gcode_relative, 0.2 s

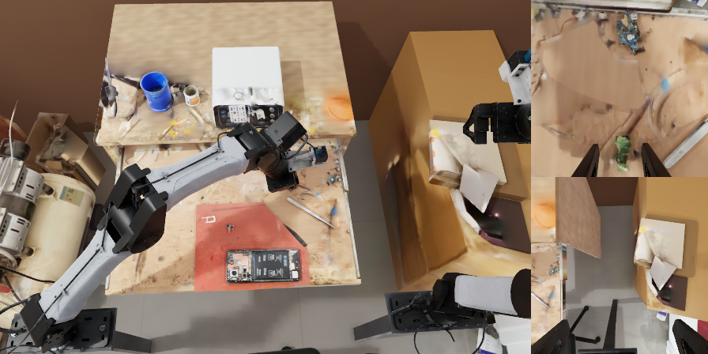R 277 -448 298, 44 -1 -90, -2 -100 0, 95. L 322 -105 22, 9 -43 -90, -99 -11 -4, 40. Camera -88 9 885, 44 -5 -90, -6 -100 3

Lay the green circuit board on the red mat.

T2 G91 G1 X-0.4 Y-0.1 Z-0.3
